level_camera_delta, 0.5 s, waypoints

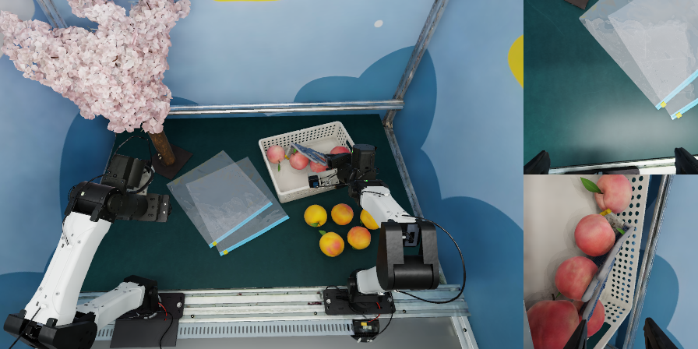R 207 812 595, -34 55 76, -21 -83 51, 40. L -308 724 386, 3 91 41, 100 0 -7, 91. Camera 966, -1 83 56, 100 2 0

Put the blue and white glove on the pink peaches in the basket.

R500464457466547533525 L500500500500500500501
